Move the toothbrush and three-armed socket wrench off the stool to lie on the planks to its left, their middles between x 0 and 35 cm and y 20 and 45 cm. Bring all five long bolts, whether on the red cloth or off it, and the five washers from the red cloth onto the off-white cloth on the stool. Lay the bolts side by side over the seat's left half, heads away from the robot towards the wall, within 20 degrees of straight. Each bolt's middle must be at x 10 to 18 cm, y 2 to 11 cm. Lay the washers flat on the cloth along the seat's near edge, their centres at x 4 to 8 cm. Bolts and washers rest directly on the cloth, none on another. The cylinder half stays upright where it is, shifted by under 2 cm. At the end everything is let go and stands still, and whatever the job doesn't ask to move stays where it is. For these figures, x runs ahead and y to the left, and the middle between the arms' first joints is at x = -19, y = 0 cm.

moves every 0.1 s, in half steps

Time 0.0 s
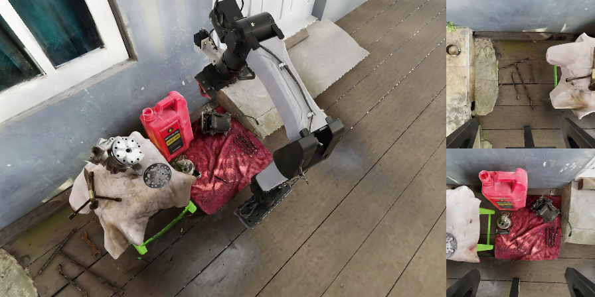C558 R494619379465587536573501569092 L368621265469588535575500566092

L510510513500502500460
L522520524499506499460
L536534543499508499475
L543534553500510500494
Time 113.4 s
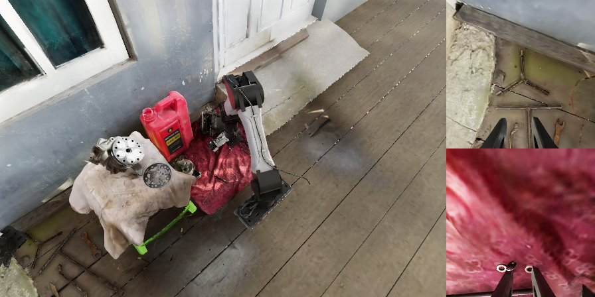C558 R508748408501600500447501585022 L328705286457588521547501588029

R501484499
R501484499
R501484499
R501484499
R500484500
R501484501
R501484501
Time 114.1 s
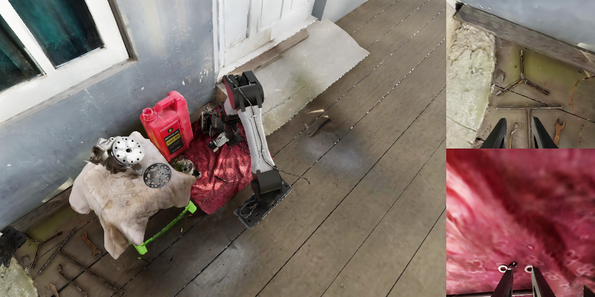C558 R508748408501600499447501585022 L328705286457588521547501588029

R501484501
R500484503
R500484503
R500484503
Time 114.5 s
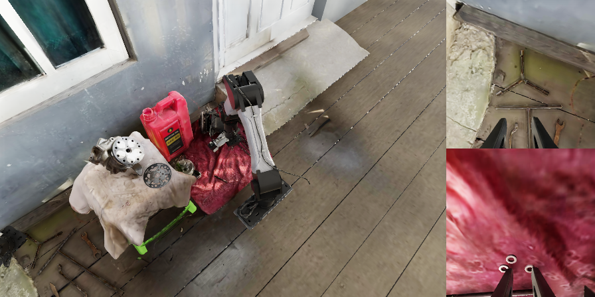C558 R508748407501600499447501585022 L328705286457588521547501588029

R500484503
R500484503
R501486504
R500488506
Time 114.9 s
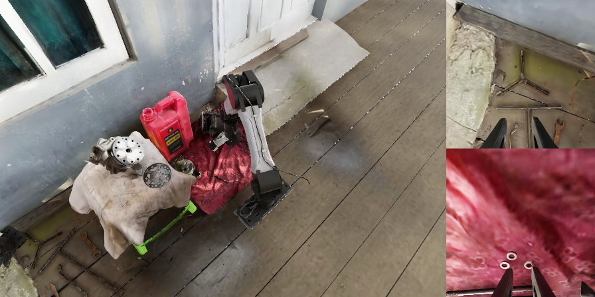C558 R508746408501600499447501585022 L328705286457588521547501588029

R503494503
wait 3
R503502500
R503504500
R503510500
R503514500
R503520500
R503518500
R503518500
R503518500
R503518500
R503518500
R503518500
R503518500
R503516500
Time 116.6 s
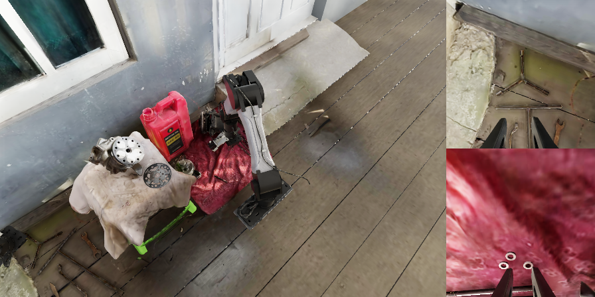C558 R508747407501600499448502585022 L328705286457588521547501588029

R501512501
R501504504
R500502506
R500504506
R500504506
R501504504
R501504504
R501504504
R501504504
R501504504
R501504504
R501502501
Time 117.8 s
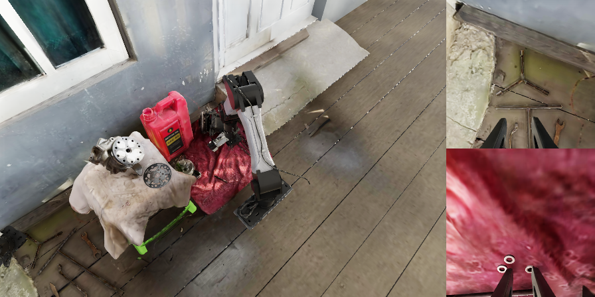C558 R508748408501600499448501585022 L328705286457588521547501588029

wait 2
R501502499
R503502500
hold
R506492491
R507482484496500499500
R505476483
R505468483
R503472486
R498478490499500499500
R494482494
R494484497500500500500
R494484497
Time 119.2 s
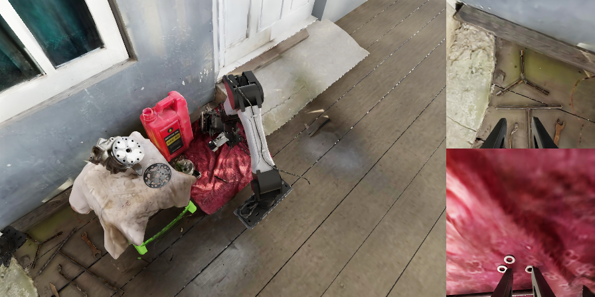C558 R508748408501600499448501585022 L328705286457588521547501588029

R494484497
R494484497
R494484497
R494484497
R494484497
R497484497
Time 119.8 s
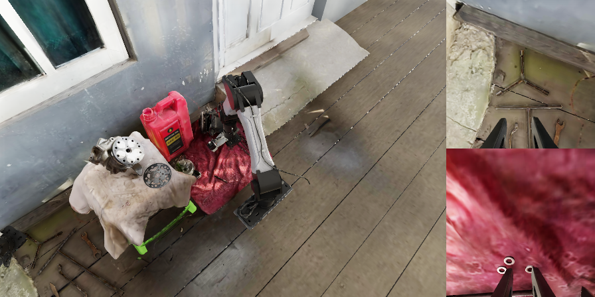C558 R508748408502600499448501585022 L328705286457588521547501588029

R499484499
R500484497
R500484497
R500484497
R500484497
R500484497
R499486499
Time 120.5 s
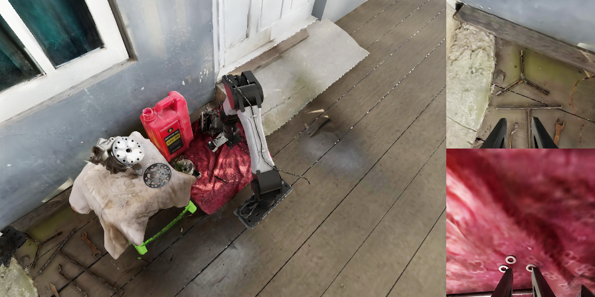C558 R508747407502600500448501585022 L328705286457588521547501588029

R499490501
R500494497
R500498494
R500498494
R500498494
R500498494
R500498494
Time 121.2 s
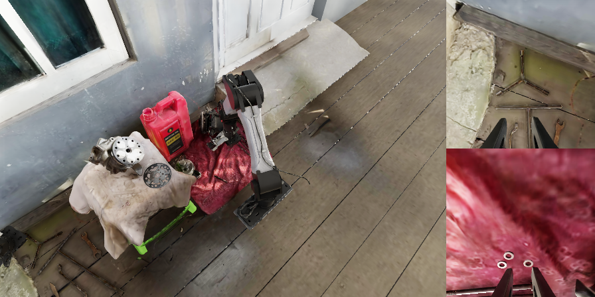C558 R508746408501600500448501585022 L328705286457588521547501588029

R500498494
hold
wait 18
R497504506501500501500
R495506511
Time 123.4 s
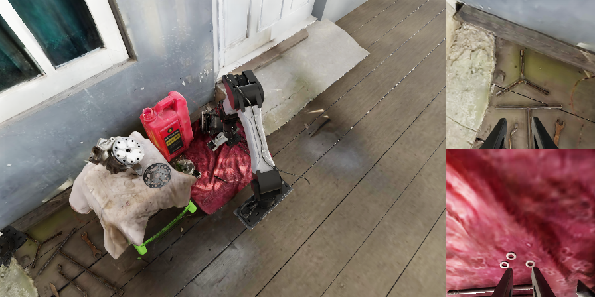C558 R508746407501600499448501585022 L328705286457588521547501588029

R492508514503498503500
R493514513
R493520513
R495524514
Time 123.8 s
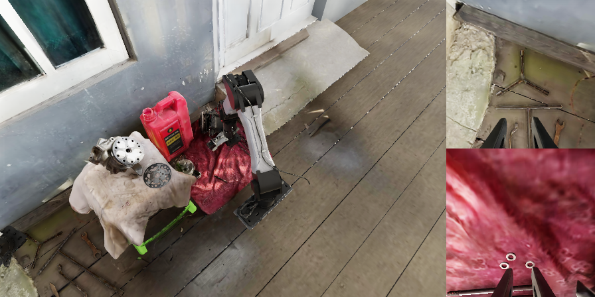C558 R507746407500600499448501585022 L328705286457588521547501588029

R495524514
R495522514
R496524513
R496524513
R496524513
R496524513
R496524513
R496524510
R496524510
R496524510
R496524510
R496524510
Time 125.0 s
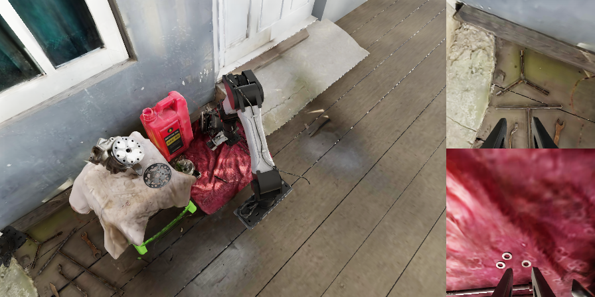C558 R507746408500600500448500585022 L328705286457588521547501588029

R499524507
R500520503
R500512503
R499506507
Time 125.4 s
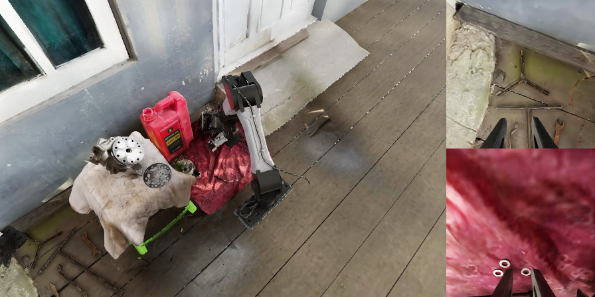C558 R507748408500600500447500585022 L328705286457588521547501588029

R499504507
R499504504
R500506503
R500506503
R500506503
R500506503
R500506503
R500506503
R500506503
R500510503
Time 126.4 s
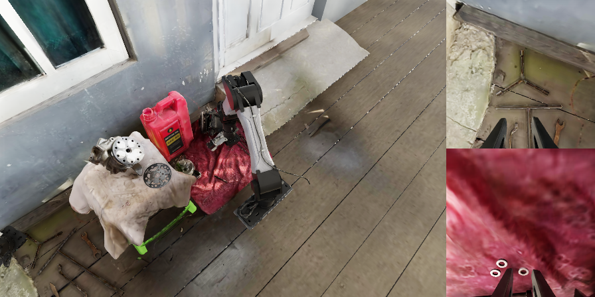C558 R506748409500600500448500585022 L328705286457588521547501588029

R500516500
R500520500
R500500500
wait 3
R500500500500500500486
R500502500500500500486
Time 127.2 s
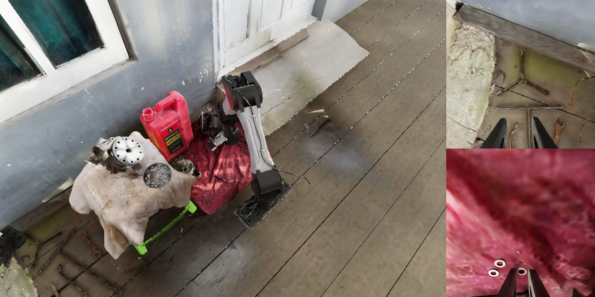C558 R506748409500600501448499585015 L328705286457588521547501588029

R500502500500500500493
R501502499
hold
hold
hold
hold
R500504497
R500504497
R500500500
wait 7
R501488493497500500500
R505474486496500499500
R505454486
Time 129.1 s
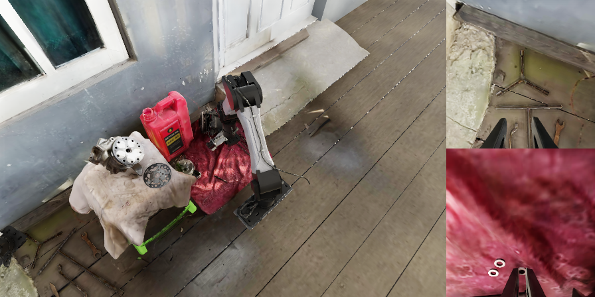C558 R506748409500600501448499585010 L328705286457588521547501588029

R504434484
R503416486496496499500
R498402493499492499500
R494388489500484500500
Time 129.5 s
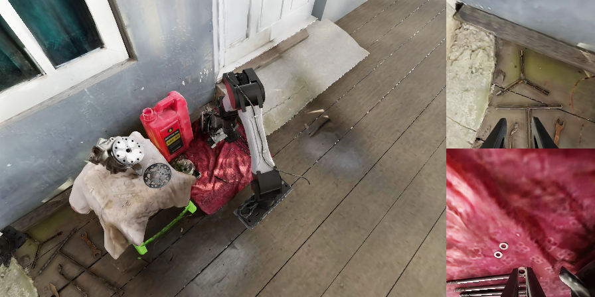C558 R506740410499600502446498584010 L328705286457588521547501588029

R495378476499476499500
R489364456496472499500
R486356442494468497500
R480360420493468496500
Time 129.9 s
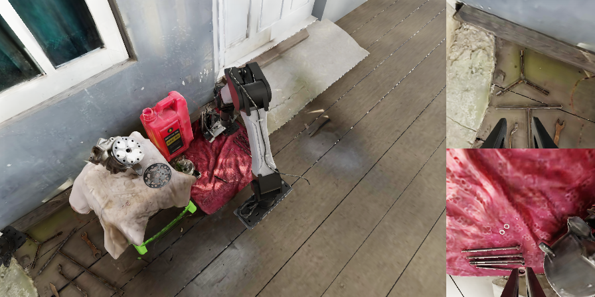C558 R503724409498600504438496578010 L328705286457588521547501588029

R479370401490470496500
R480380386489472495500
R484386381489476495500
R486388380489478495500
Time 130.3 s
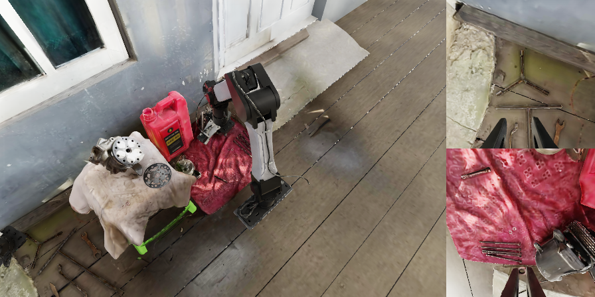C558 R496704395497600504425495566010 L328705286457588521547501588029

R487388381490478493500
R488392380490480493500
R491394377489482492500
R495398376487484490500
